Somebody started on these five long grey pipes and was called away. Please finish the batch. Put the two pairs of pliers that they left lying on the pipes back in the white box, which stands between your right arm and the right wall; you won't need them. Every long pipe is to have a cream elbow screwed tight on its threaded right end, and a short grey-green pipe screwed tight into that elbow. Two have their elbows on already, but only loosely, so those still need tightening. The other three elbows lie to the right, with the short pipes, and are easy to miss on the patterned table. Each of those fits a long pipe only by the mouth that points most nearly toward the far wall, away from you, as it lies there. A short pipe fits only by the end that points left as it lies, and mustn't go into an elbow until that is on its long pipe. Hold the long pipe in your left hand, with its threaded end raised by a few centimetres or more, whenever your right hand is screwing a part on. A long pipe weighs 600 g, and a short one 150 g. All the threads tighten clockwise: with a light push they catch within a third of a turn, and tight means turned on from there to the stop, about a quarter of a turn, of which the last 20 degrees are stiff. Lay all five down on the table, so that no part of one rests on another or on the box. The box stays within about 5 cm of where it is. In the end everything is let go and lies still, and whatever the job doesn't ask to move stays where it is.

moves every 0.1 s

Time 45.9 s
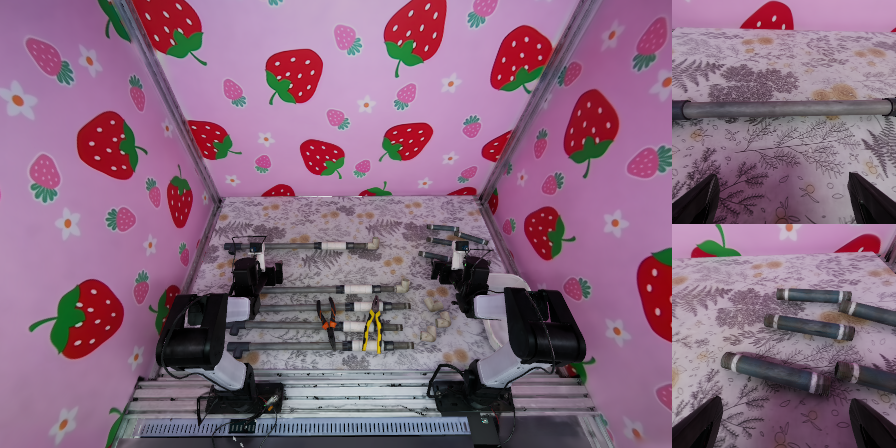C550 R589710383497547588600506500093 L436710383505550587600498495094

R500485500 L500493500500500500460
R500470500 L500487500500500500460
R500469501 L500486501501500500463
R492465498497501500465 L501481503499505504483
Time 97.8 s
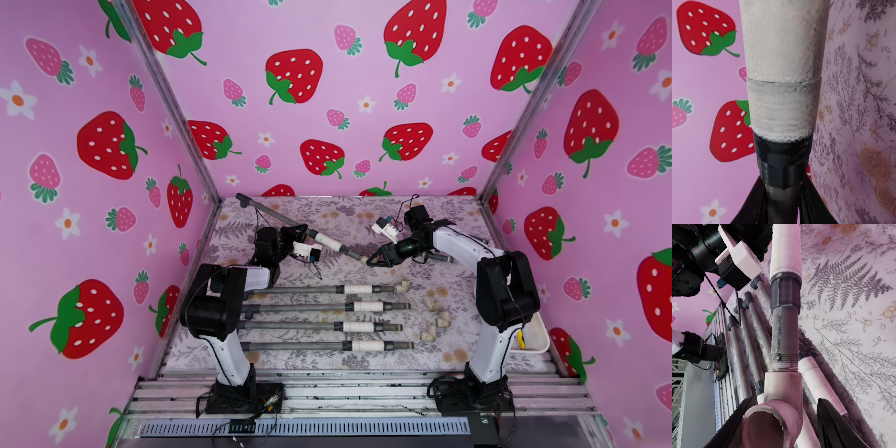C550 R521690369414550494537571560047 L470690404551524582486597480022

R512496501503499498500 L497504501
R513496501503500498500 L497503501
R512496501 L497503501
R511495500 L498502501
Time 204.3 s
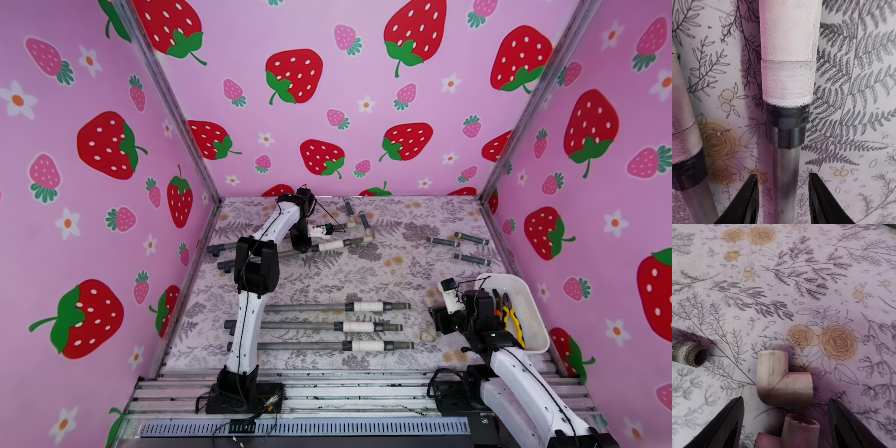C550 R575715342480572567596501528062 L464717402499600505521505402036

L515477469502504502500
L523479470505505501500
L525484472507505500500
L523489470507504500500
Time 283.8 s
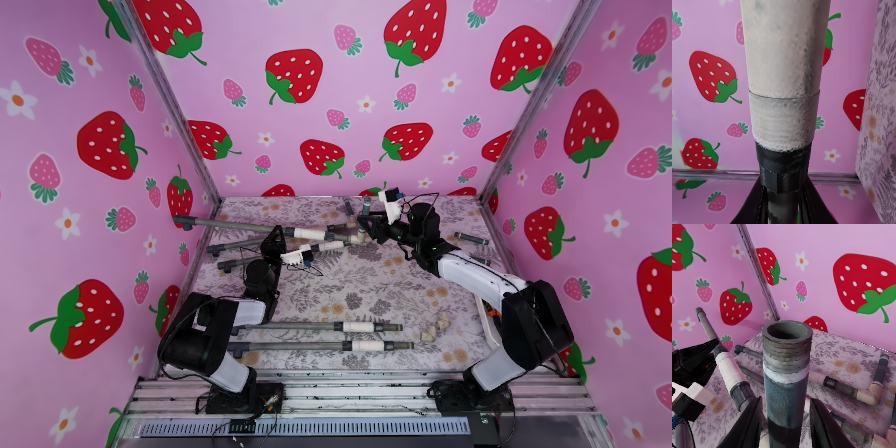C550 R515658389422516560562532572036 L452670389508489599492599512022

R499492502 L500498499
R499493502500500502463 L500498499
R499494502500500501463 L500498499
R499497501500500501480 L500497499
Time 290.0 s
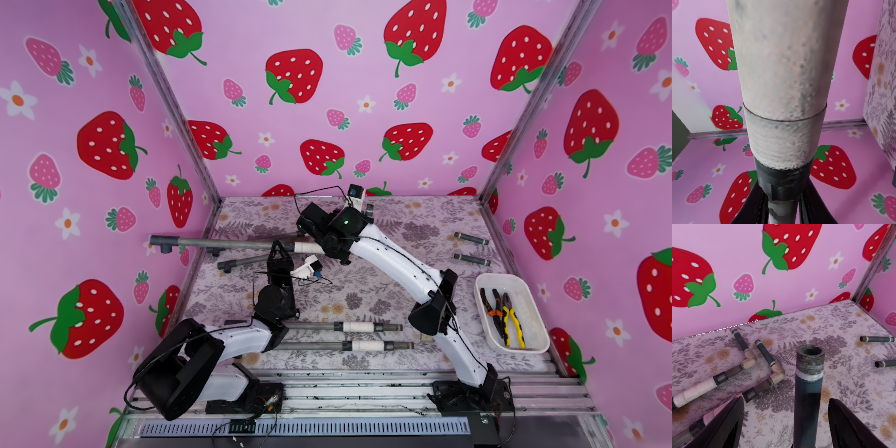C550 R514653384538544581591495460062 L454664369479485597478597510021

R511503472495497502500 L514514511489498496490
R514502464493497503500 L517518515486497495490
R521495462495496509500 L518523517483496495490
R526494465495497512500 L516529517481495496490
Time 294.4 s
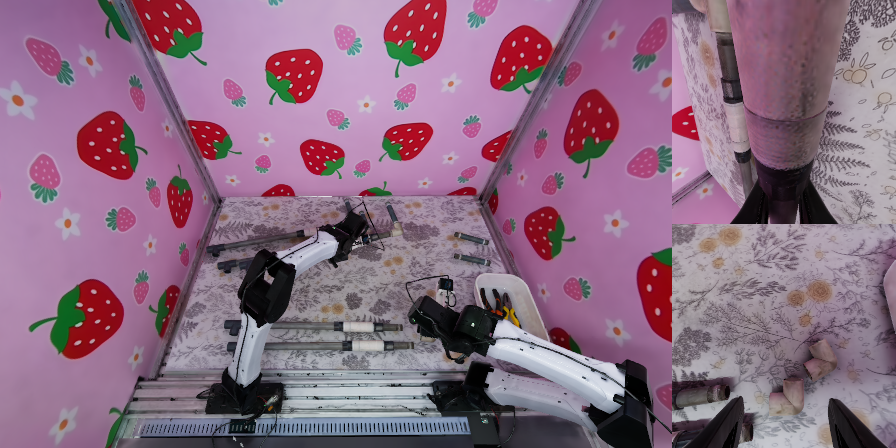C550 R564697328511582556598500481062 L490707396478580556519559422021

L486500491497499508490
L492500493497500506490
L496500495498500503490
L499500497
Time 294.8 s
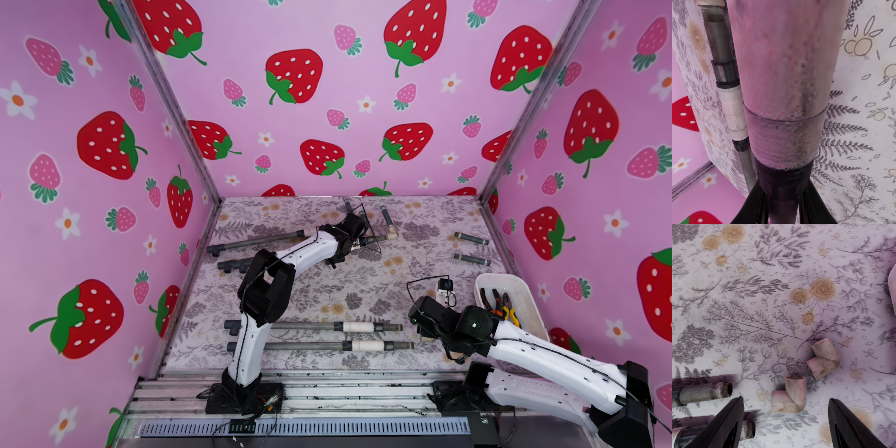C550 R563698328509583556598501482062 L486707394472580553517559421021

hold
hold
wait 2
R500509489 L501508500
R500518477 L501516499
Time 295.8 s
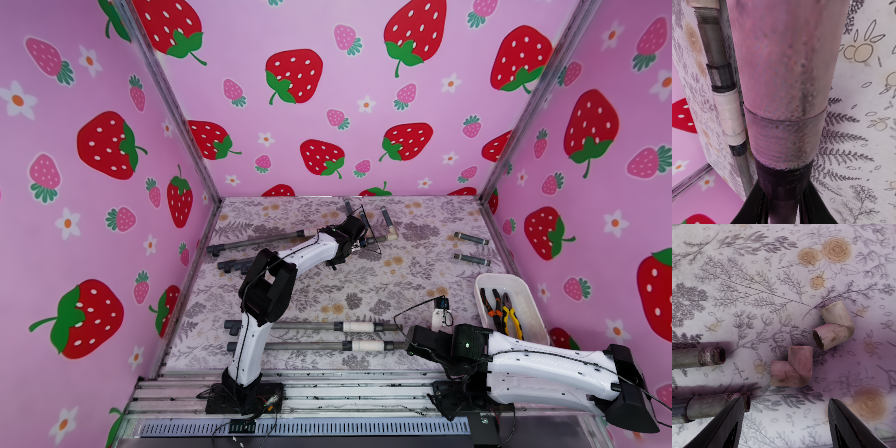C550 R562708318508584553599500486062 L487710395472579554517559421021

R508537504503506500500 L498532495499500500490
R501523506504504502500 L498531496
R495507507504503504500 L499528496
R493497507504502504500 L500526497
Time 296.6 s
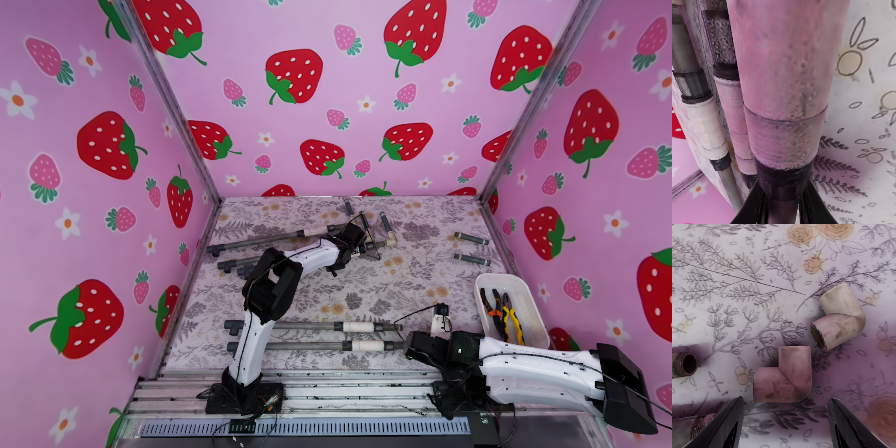C550 R564716319509583555598501482062 L487718395473579554517560422021

R500497502 L498518495
R500497502 L498516495499500500515
R500498501 L498515494499500501515
L498516494499500501514
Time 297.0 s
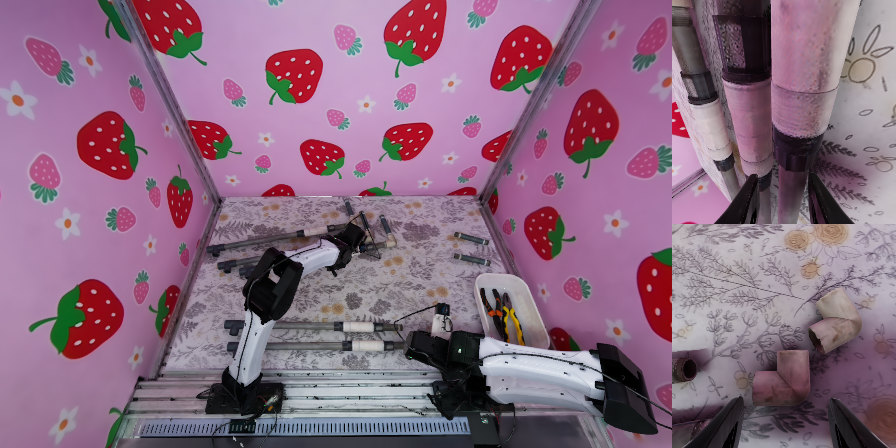C550 R564715319510582556598501481062 L487717397472577557518563424035

L497518491496501501500
L497521487493502501500
L496522485491502501500
L497520485491502501500
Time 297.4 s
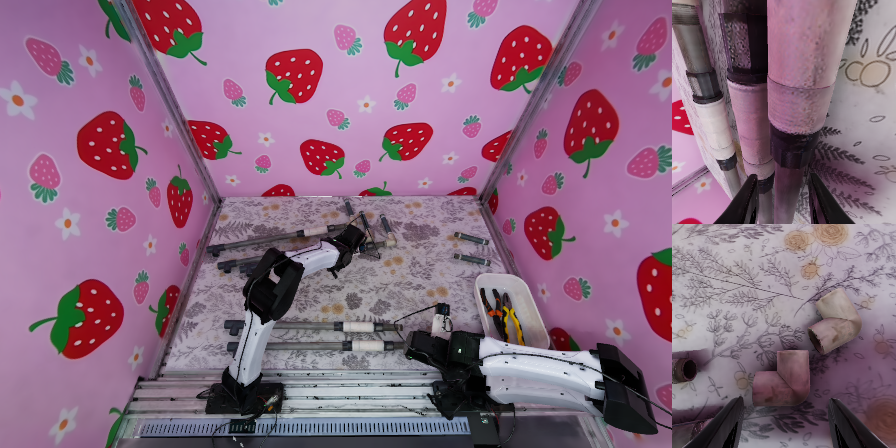C550 R564715319510582556598501481062 L486718397472576559518564426036

L498516487492502500500
L502500483493502500500
L505484478495501501500
L506477479496501501500
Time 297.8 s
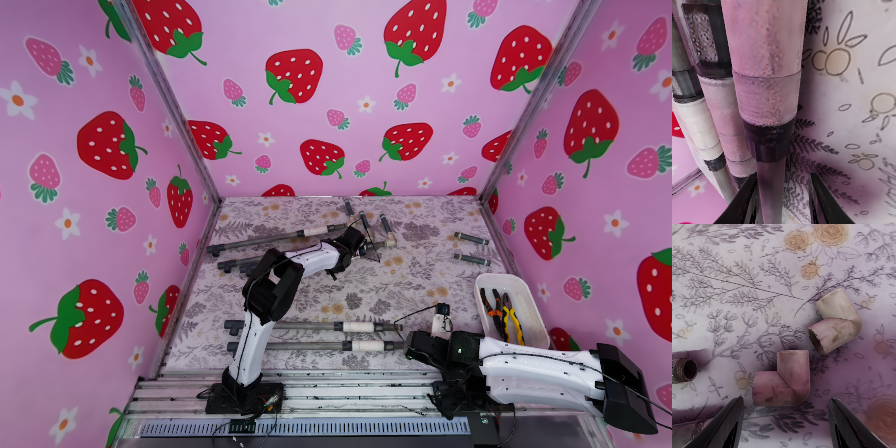C550 R564715319510582556598501481062 L486720394472578556518561423036

L506474470491503498500
L503475464486504496500
L500479465486504496500
L499484460484505495500
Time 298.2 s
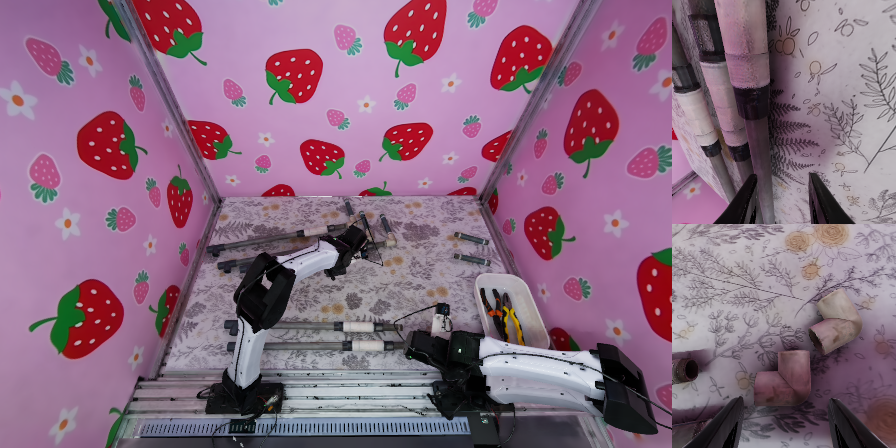C550 R564715319509582556598502481062 L488712384477584548516552416036

L498490454481506495500
L497495453481506496500
L496497450480506497500
L496497447479507496500
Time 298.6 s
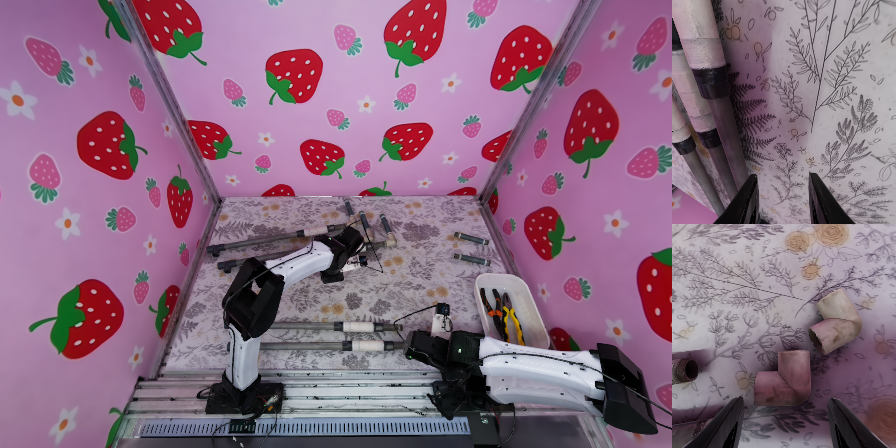C550 R564715319509582556598502481062 L487710372483592535514538409036

L496498449480507496500
L497498448480508496500
L498499447480508496500
L499500448480508496500
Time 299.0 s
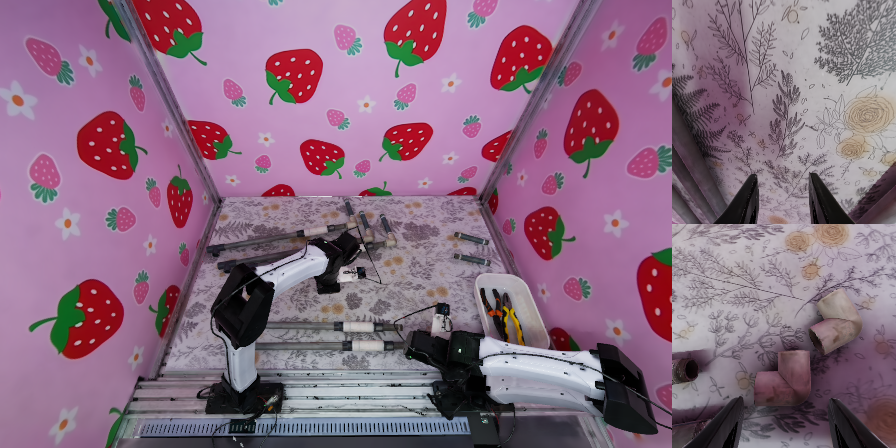C550 R564715319509582556598502481062 L486710361488597522512523403036

L499502446479508496500
L499503448480508495500
L499503450481508496500
L499501460485507497500
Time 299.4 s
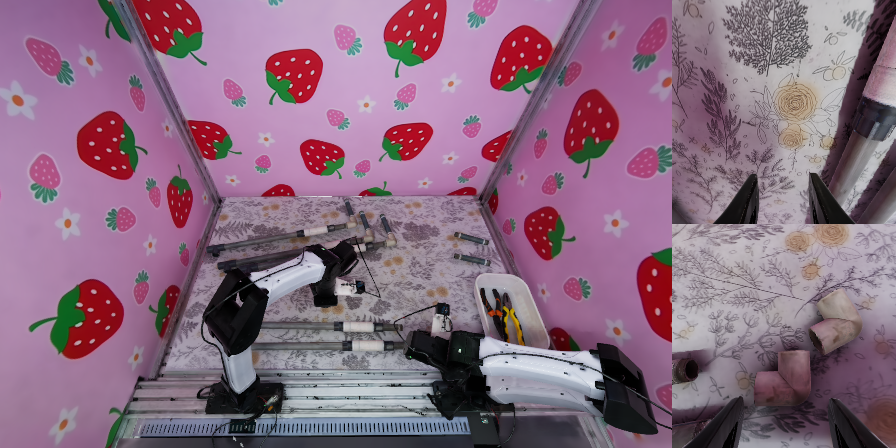C550 R564715319509582556598502481062 L486712346494600505506505400036

L500502467486506497500
L500504471488505497500
L499505473488505497500
L499503475489505497500
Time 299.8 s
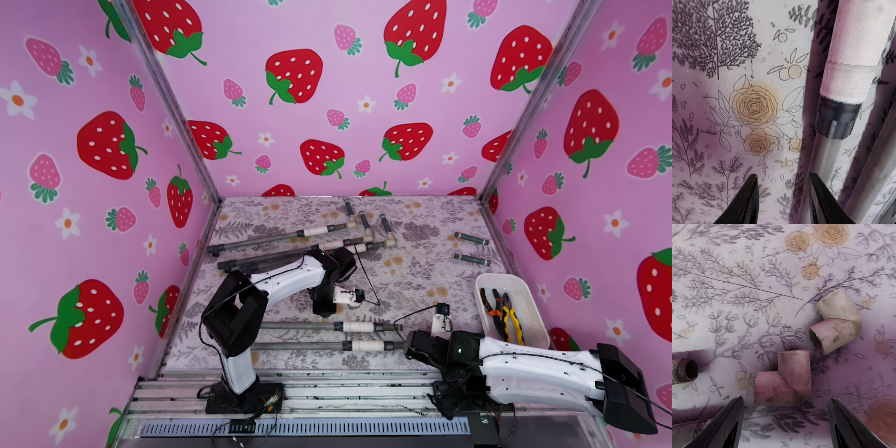C550 R564715319509582556598502481062 L486714339496600495503495400036

L501501479491505497500
L500500481492504498500
L500500482493504498500
L500500482493504498500
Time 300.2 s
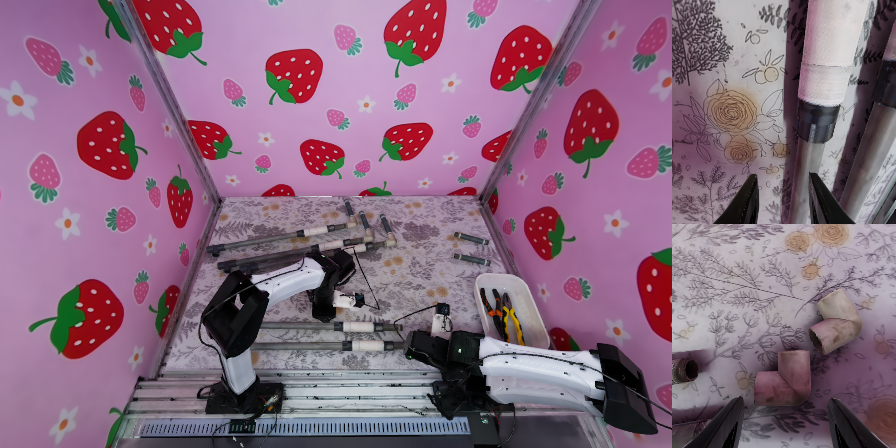C550 R564715319509582556598502481062 L486715336497599490501490400036

L500500482493504498500
L500499485494504498500
L500498488495503499500
L500497491496503499500
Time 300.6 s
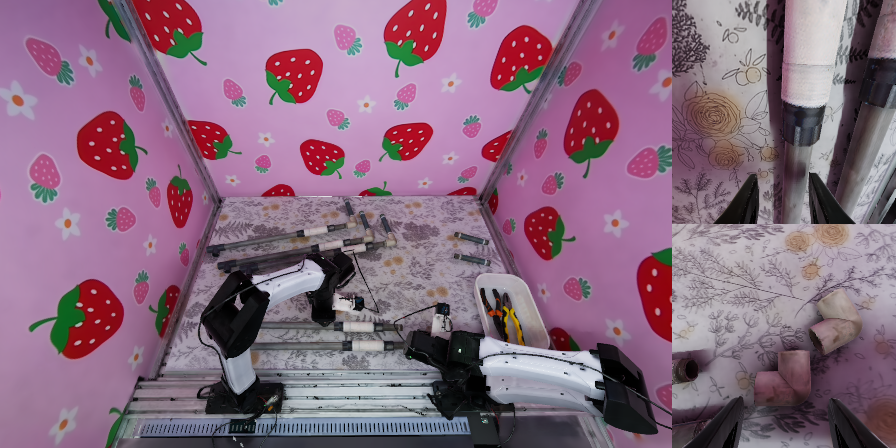C550 R564715319509582556598502481062 L486716334498599487500487401036

L500496492497503499500
L500496492497503499500
L500496492497503499500
L500497493497502499500
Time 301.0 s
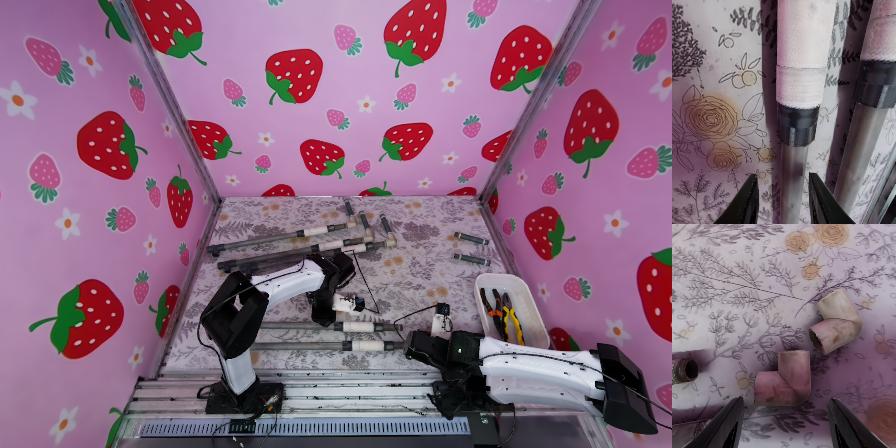C550 R564715319509582556598502481062 L486716333499599487499487401036

L499498494497501500500
L498499496
L499500498
hold
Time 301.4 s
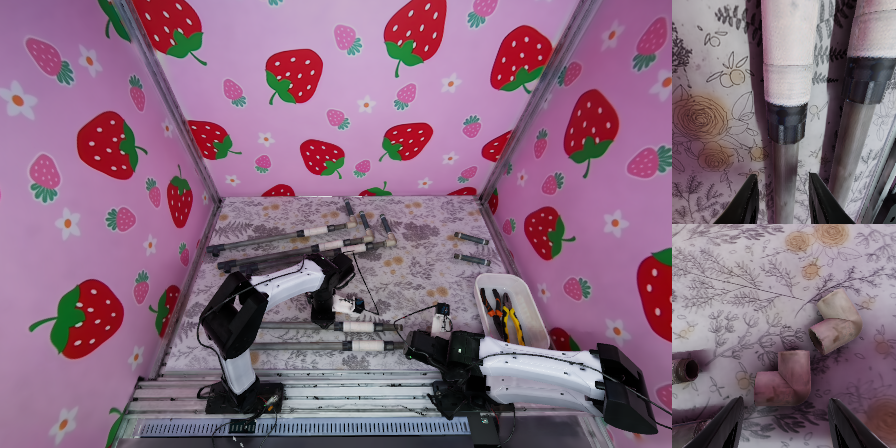C550 R564715319509582556598502481062 L486715332499599484497484401036

hold
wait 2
R501509508 L500512498
R502518517500499499500 L500524496501501501500
R502520516 L500526496
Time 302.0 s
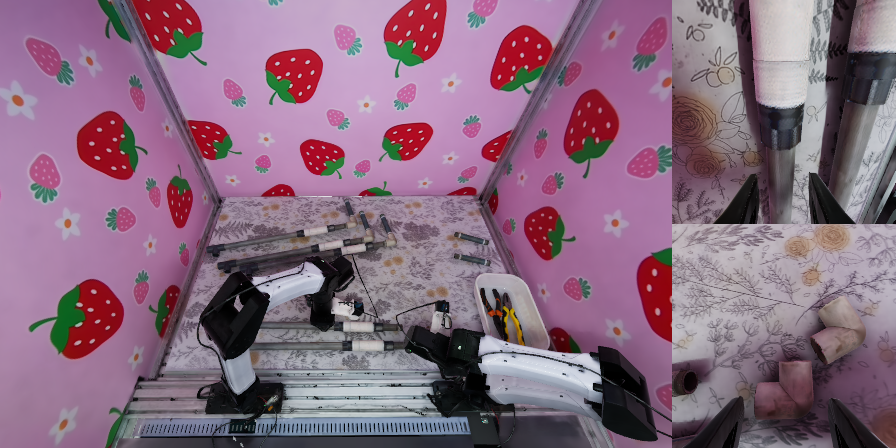C550 R565717322510582556598502479062 L485718330498599483497483401036

R501519510499497498500 L502522500
R497514505499496500500 L504518505
R498513503 L503518505
R502512501 L501515503
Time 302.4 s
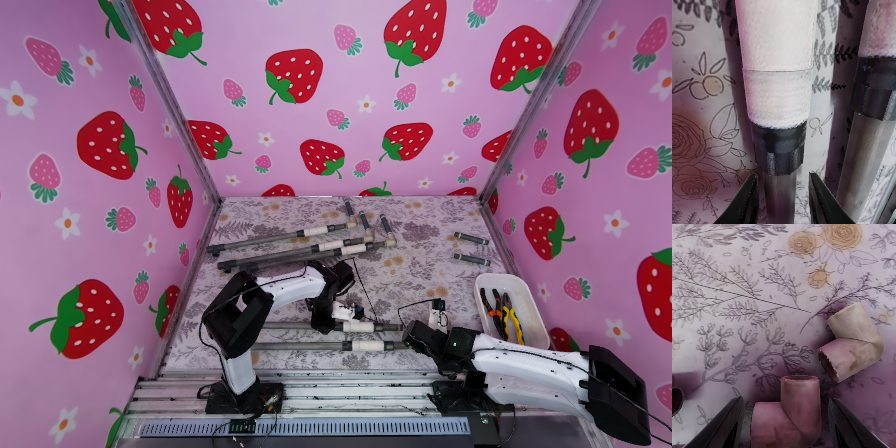C550 R564720324510582556598501482062 L486722330499599484496484401036

R502509499 L500512503
R503507499499500499460 L500509503500499501464
R504507498499500499460 L500508502500499501464
R504507498499500499460 L500508501500499501479
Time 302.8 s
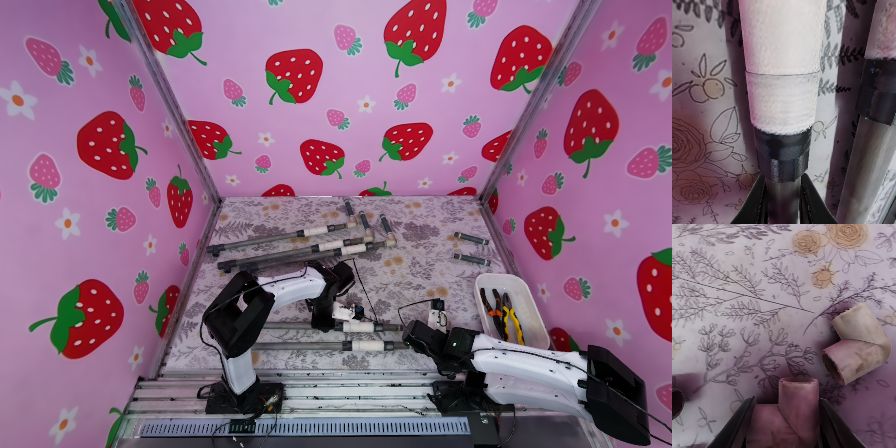C550 R563720325509582556598501483044 L486722330499599485496485401022

R504507498499500499460 L499508501500499501479
R505507498499500499460 L499508501500499501479
R505507497499500499460 L499508501
R505494496 L499486500
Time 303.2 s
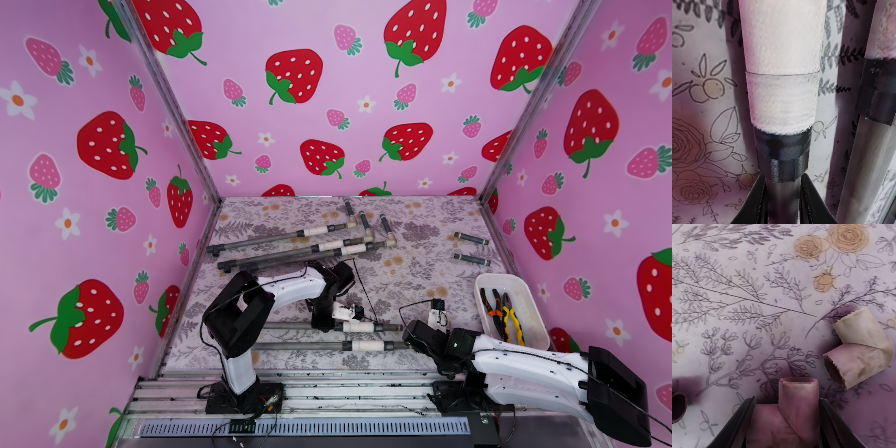C550 R563720325508581558598503483044 L486722330499599485496485401022

R505481495497500498490 L499464500
R504475496497495498490 L498451507
R501472498498491498490 L496440513
R501477499498489498490 L494444513
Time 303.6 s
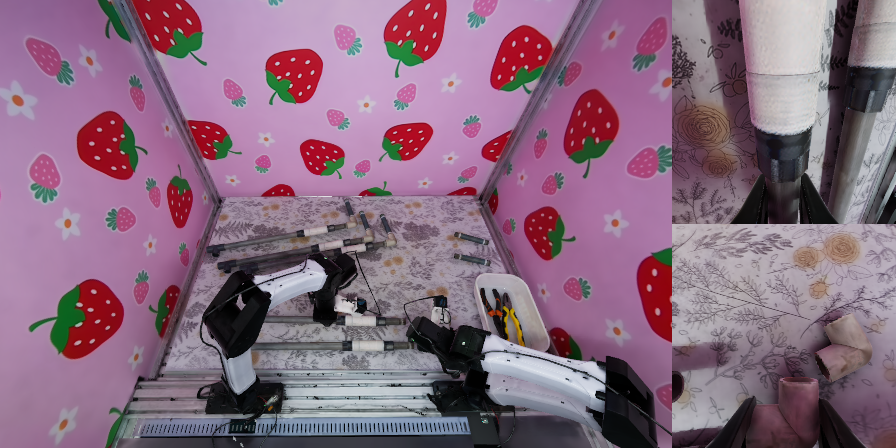C550 R564715324506582557599502487044 L488714333499599485496485401022

R500480499497487496490 L487449518505502498490
R498478500497485497490 L482454522509506496490
R495477501498485497490 L482456525512508495490
R491476502498484498490 L484454534517509493490
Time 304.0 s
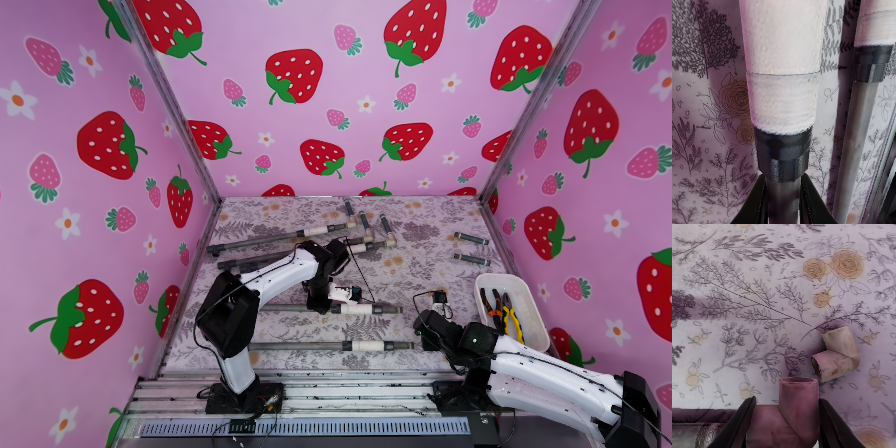C550 R564710325502584555600499499044 L484707339502599489493489401022

R488475502498483498490 L487452540521511491490
R487475503499484499490 L489455539521510491490
R484474504499484499490 L491454544523511491490
R483474505498483499490 L492454548524511490490
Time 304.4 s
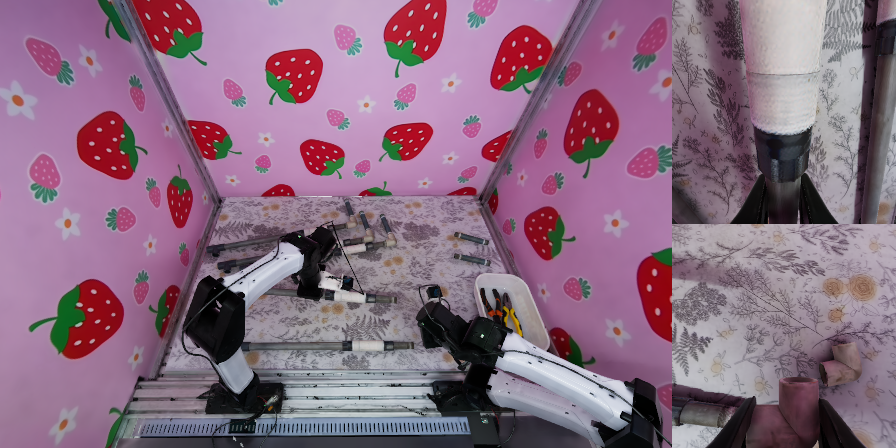C550 R561704325495585553599497514044 L480701348509600499485500401022

R483475505498485500490 L494455547524511490490
R480474506499484500490 L494453550526511489490
R478473506499483500490 L496451553528512487490
R479474506499485500490 L499451550527511487490
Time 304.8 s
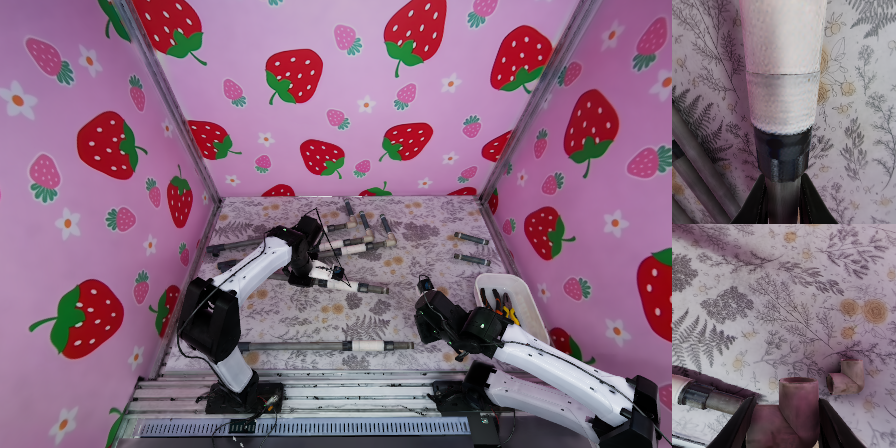C550 R556698327489586550596496528044 L476698358515598509478513403022

R477471508499485501490 L500450555529511486490
R475470508499484501490 L502449558531512486490
R477472507499485501490 L504448555530512486490
R475471509499484501490 L504448560532512485490
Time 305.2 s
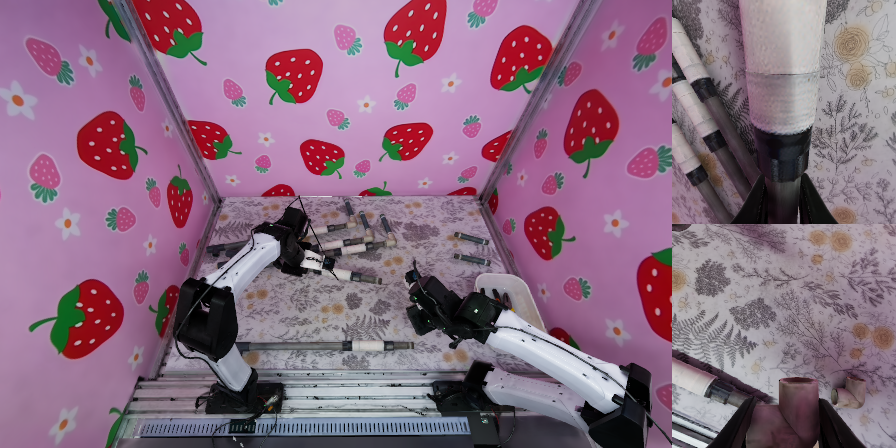C550 R550692330484587546591495541044 L473696368525595520472527408022

R473470511499483501490 L505448563534513485490
R479475509500487501490 L507451554530510487490
R482480506500489502490 L508454549528509489490
R480479508500488501490 L508457552529510488490
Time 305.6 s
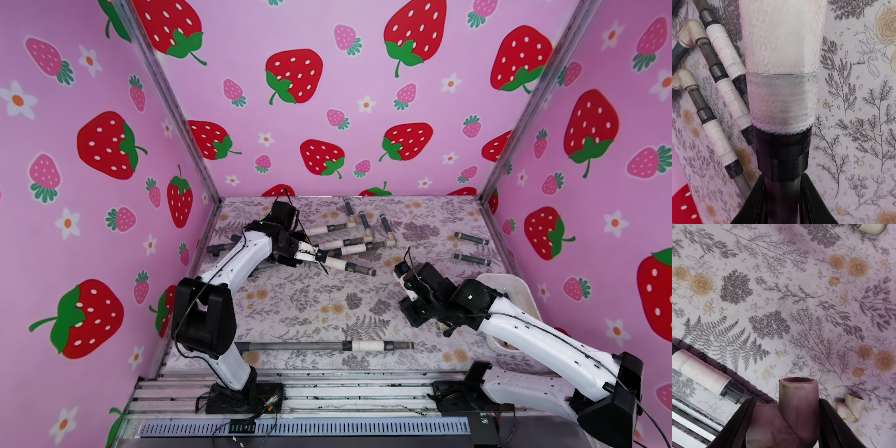C550 R544687333480588542585495552044 L472693377534589530469541414022

R472473516499485501490 L507457561531512486490
R472472517500487502490 L505457560531511487490
R471474520500485502490 L504455563534511487490
R471476520499484501490 L506449564536512486490
